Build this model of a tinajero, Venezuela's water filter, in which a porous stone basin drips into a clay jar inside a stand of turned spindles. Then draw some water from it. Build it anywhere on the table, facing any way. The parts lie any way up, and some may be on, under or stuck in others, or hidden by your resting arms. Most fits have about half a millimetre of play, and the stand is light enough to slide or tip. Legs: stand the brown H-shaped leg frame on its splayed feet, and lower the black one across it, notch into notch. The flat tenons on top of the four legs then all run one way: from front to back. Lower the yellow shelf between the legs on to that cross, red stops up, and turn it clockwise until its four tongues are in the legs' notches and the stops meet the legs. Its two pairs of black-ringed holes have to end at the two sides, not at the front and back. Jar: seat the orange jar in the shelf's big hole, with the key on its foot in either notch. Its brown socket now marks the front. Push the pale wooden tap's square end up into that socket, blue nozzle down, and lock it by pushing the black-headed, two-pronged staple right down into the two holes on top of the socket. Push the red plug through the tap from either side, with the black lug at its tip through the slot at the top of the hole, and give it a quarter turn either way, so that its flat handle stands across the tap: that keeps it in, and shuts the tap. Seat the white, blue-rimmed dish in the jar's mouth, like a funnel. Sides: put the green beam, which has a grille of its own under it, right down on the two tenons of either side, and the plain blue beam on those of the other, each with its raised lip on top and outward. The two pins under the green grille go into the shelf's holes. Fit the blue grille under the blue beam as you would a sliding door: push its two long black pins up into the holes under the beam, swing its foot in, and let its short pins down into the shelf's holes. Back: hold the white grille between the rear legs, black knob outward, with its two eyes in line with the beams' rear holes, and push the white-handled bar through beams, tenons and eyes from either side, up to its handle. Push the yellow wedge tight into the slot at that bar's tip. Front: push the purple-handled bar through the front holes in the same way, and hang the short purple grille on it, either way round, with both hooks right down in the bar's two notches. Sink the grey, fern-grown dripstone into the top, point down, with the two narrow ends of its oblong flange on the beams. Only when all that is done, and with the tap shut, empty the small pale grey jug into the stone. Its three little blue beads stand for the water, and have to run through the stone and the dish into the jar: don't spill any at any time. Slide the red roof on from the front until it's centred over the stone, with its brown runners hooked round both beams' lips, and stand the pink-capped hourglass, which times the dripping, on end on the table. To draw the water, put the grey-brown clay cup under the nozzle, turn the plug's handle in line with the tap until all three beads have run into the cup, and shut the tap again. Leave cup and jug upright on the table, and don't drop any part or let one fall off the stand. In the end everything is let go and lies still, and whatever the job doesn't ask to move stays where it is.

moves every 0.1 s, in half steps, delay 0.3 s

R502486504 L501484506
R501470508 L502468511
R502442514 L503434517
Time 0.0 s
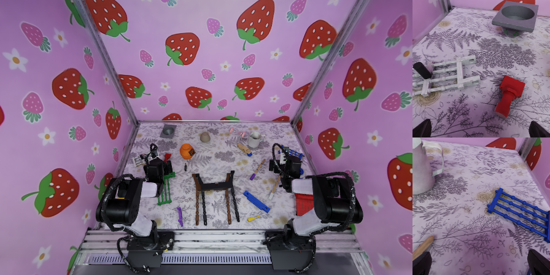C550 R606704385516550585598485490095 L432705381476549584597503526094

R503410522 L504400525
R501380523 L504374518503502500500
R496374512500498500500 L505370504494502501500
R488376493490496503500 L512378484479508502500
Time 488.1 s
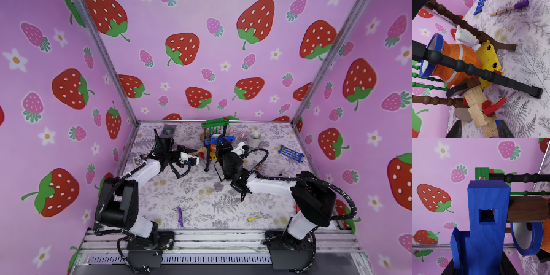C550 R517655385483501599500600499034 L488680378579545541491575434036

hold
R500502500
R500500500
R500500500500500500523
R500500500500500500523
R500500500500500500521
R501488498
R502480497504500505500
R503480500504500505500
R503480500504500505500
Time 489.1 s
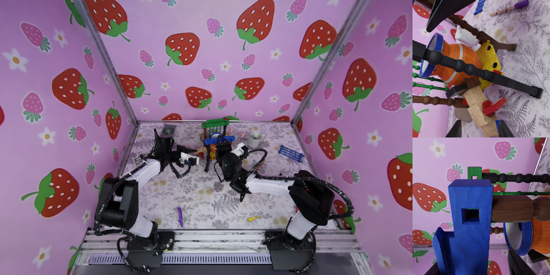C550 R517658385483503598502600497056 L488680378579545541491575434036

R503480500504500505500
R501482498
R501482498
R501482498
R501482498
R501484498
R500490500
R500494500
R500496500
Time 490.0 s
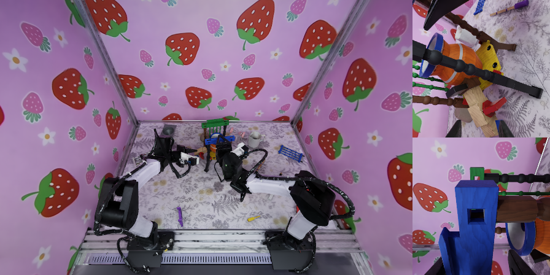C550 R517656385483502599501600498056 L488680378579545541491575434036

hold
hold
hold
R502498484
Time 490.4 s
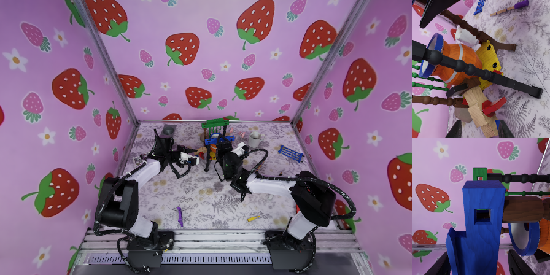C550 R517656385483501599500600499056 L488680378579545541491575434036

R505498469
R508500449500500500535
R510506436498502499535
R503498428497502490518
R499486424496502485500
R500490443496504482500
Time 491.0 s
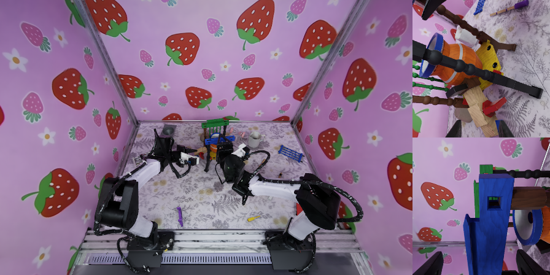C550 R517653378481500598498600500090 L488680378579545541491575434036

R508488459495504466500
R511490471495504449500
R515482483495504439500
R516470492497502436500
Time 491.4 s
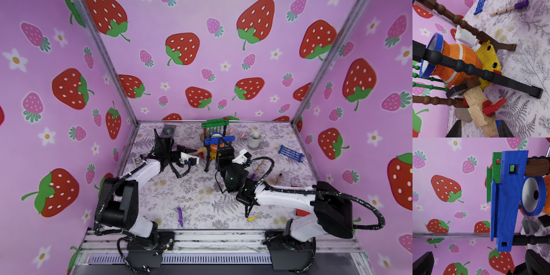C550 R516646368480498598499600501090 L488680378579545541491575434036

R518476506498500432500
R519490511496498428500
R519498519495496426500
R521500523493496428500
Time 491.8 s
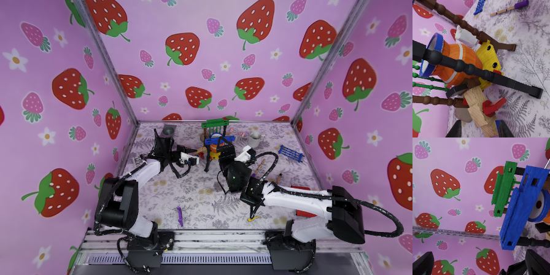C550 R518638365480502598521598502090 L488680378579545541491575434036

R519500524493494428500
R521500523492492430500
R524504525491492428500
R525506526489492430500
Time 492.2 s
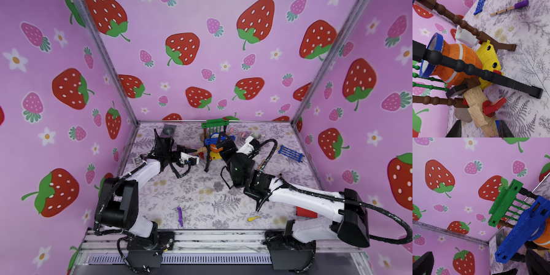C550 R522635369482508598548588502090 L488680378579545541491575434036

R527508527489490430500
R527512527488490432500
R529516529485488432500
R529518531485488432500
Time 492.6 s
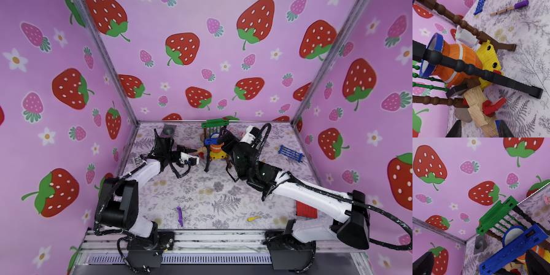C550 R526631373483516597571571501090 L488680378579545541491575434036

R531524533483488433500
R530534534481488431500
R528542536477486431500
R531546535475486432500
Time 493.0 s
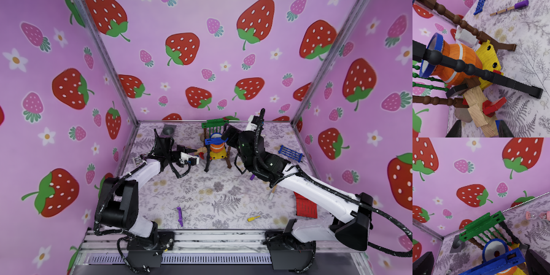C550 R533628378485523596587550502090 L488680378579545541491575434036

R536546536473484435500
R537546534473484435500
R541550535471482439500
R541552535469482437500
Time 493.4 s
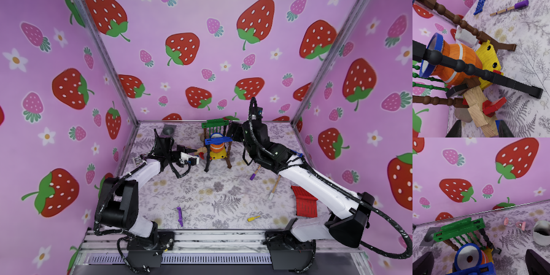C550 R539629384489533594597524503090 L488680378579545541491575434036

R547556534467480441500
R548558533465480442500
R552562534463478446500
R553564532460478446500
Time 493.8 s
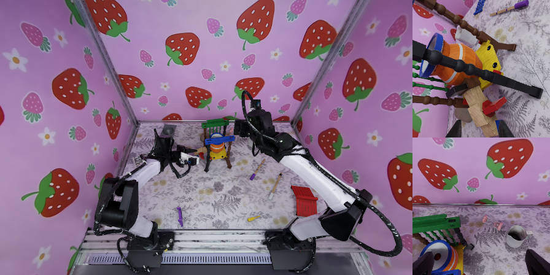C550 R547631390494545589600498507090 L488680378579545541491575434036

R558570533459476448500
R560574529457474451500
R564578527454474454500
R567578527454474458500
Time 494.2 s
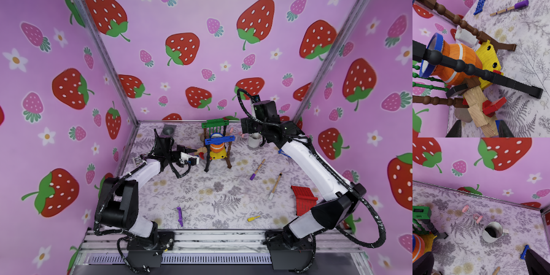C550 R557635396501557582596477516090 L488680378579545541491575434036

R545566516464478468500
R546572512461478472500
R549574511460476473500
R545566516464480478500
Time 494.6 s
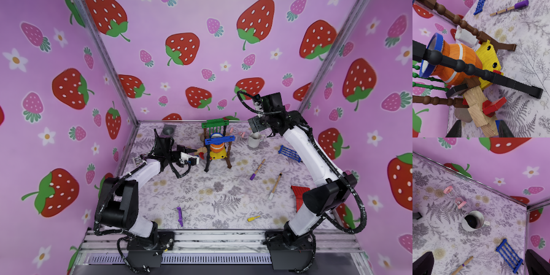C550 R570642402507569572588462528090 L488680378579545541491575434036

R558576515461482479500
R559580511460480480500
R556580512460478483500
R561584508458478486500
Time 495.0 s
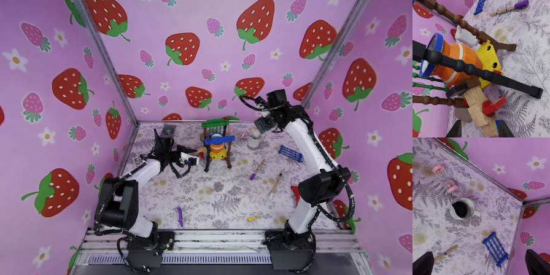C550 R578648405510577563581458540090 L488680378579545541491575434036

R561588505457478488500
R562590503457478491500
R541576498465482494500
R539578494465482497500
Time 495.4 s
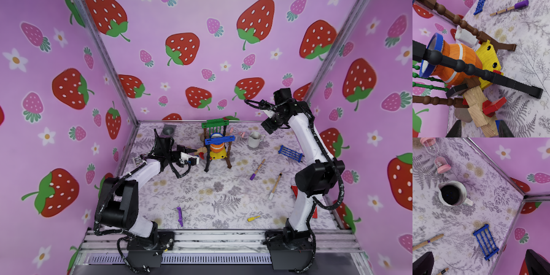C550 R589655409511584552575458551090 L488680378579545541491575434036

R542580494465482497500
R552586496462482497500
R545578493467486498500
R544584488464486501500
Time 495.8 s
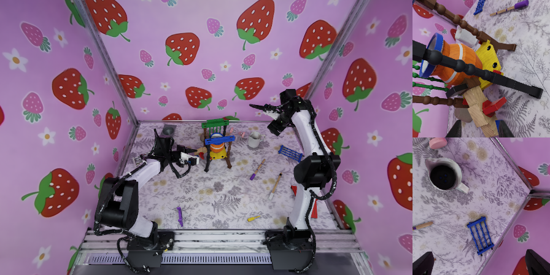C550 R597663410511589543569462561090 L488680378579545541491575434036

R542586484465484504500
R548592486464484506500
R539582484468488503500
R537586480466488505500
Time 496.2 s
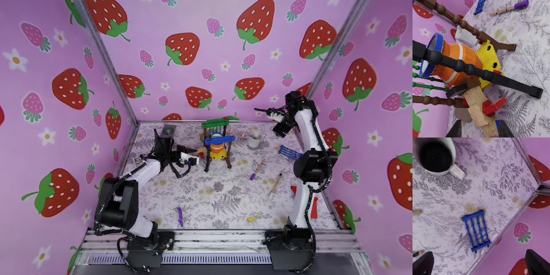C550 R606670412511593535565467568090 L488680378579545541491575434036

R535588479467486508500
R545594479466484510500
R535584476468488509500
R534590470467490511500
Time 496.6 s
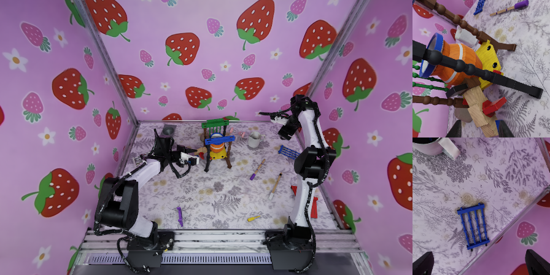C550 R614679412510596526562473574090 L488680378579545541491575434036

R531590468467488511500
R533594469469488512500
R524584471470490510500
R521580468472492511500
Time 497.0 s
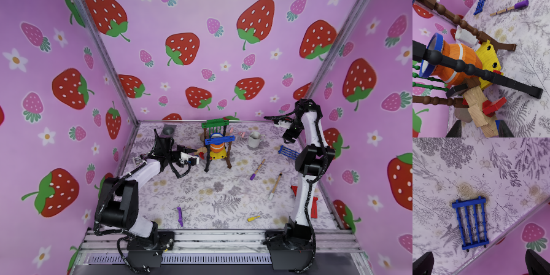C550 R622687411508598519559480578090 L488680378579545541491575434036

R514572471474492511500
R508570469474492511500
R508568469476494512500
R505564469476496512500
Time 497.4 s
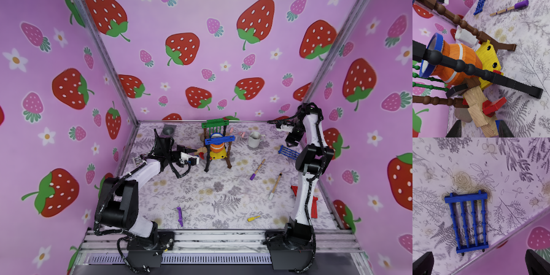C550 R628695411507599513557485581090 L488680378579545541491575434036

R501558471479496512500
R499554472479496512500
R495554469479498512500
R495556469479498512500
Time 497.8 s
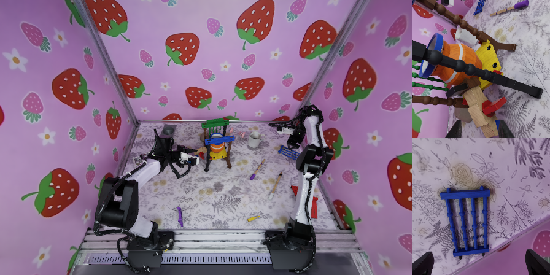C550 R631700410506599510555489582090 L488680378579545541491575434036

R495558469479498512500
R495558469479498512500
R493558470479498512500
R491556471479500512500
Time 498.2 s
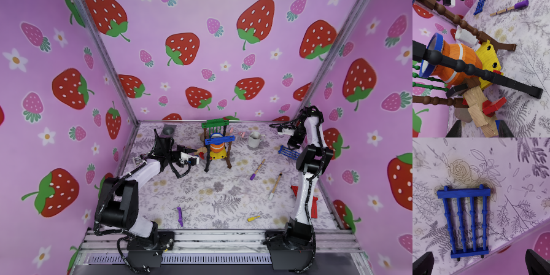C550 R631701410505599509555489583090 L488680378579545541491575434036

R490552470480500510500
R490548470480500510500
R490544470480500510500
R489542472481500509500
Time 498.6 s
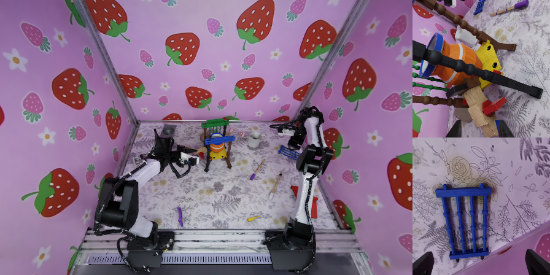C550 R632703410504600508554491583090 L488680378579545541491575434036

R490538473483500510500
R493524480488500506500
R496512485492500504500
R497506490
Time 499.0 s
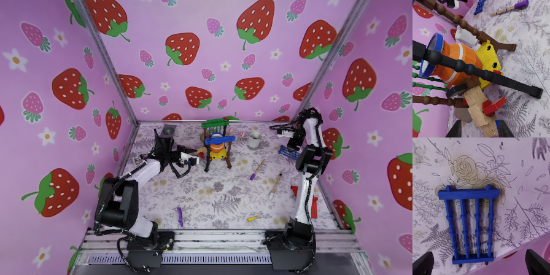C550 R631707408502600504554496584090 L488680378579545541491575434036

R498504496
hold
hold
hold
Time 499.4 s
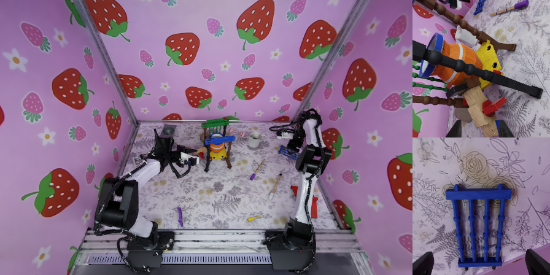C550 R631708406500600500555499584090 L488680378579545541491575434036

hold
hold
R500496503
R500496503
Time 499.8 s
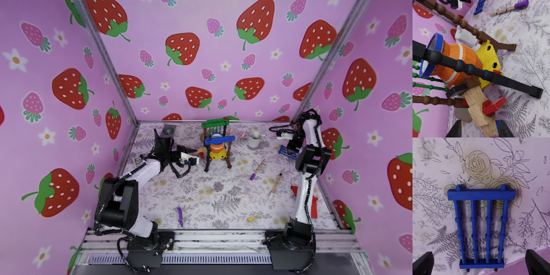C550 R631709406500600500555500584090 L488680378579545541491575434036

R500496503
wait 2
R499508504
R495520506
R494530508
R493536510
R497522510
R500522510
R498522509
R498524506
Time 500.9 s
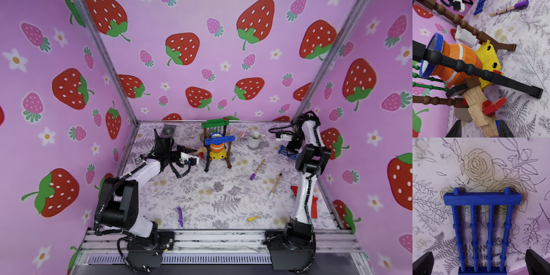C550 R631713406500600499555501584090 L488680378579545541491575434036

R498522506
R498522506
R498520506
R498514506
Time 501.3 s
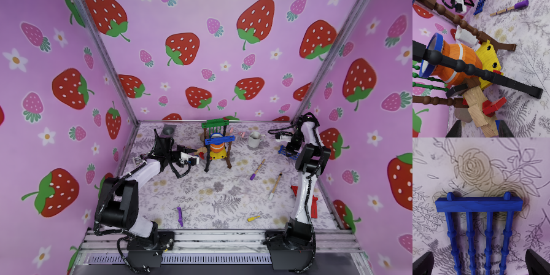C550 R631716407500600499555501584090 L488680378579545541491575434036

R498510506
R496506505
R498500506
R496500505
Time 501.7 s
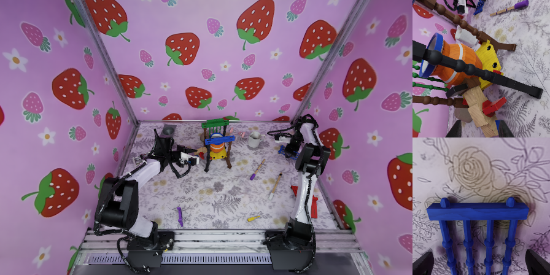C550 R631719406500600499555501584090 L488680378579545541491575434036

R496500505
R498500503
R496498502
R496496502
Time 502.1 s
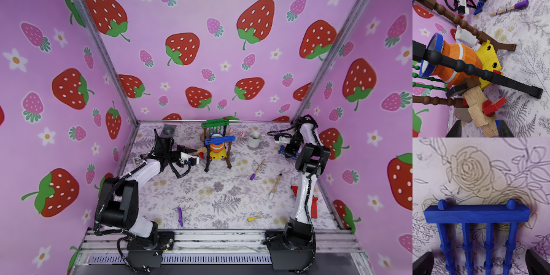C550 R631719407500600499555500584090 L488680378579545541491575434036

R496494502
R496494502
R496494502
R497494500
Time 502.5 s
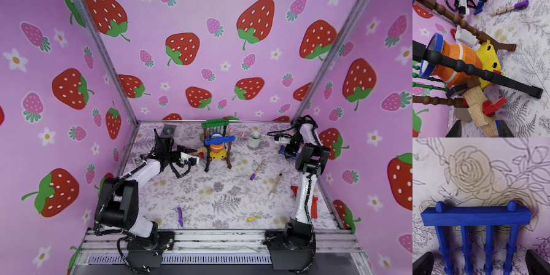C550 R631720407500600499555501584090 L488680378579545541491575434036

R499494502
R499494502502498501460
R499494502502498501460
R502494501502498501460
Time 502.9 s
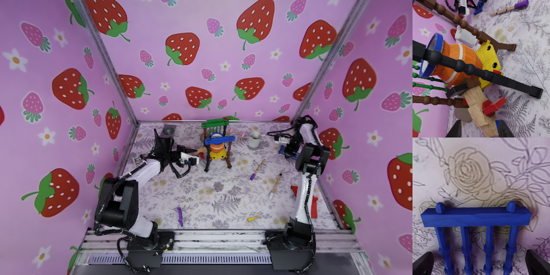C550 R631720407500600500555500584090 L488680378579545541491575434036

R503494500500500500460
R503494500500500500460
R503494500500500500460
R503496500
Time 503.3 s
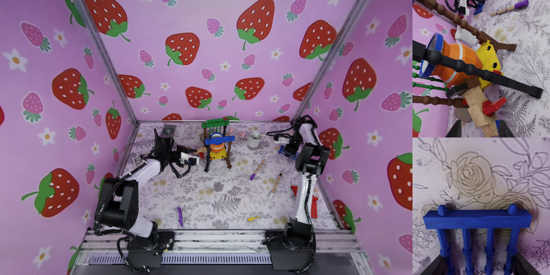C550 R630720407500600500555500584062 L488680378579545541491575434036

R503496500
R502496501
R502496501
hold
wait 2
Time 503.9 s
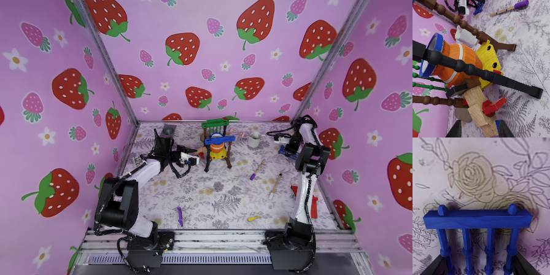C550 R630719407500600500555500584062 L488680378579545541491575434036

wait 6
R496488499
R492472501
R488460496
R484458491501500498490
R475466469500498497490
R470456456502496497490
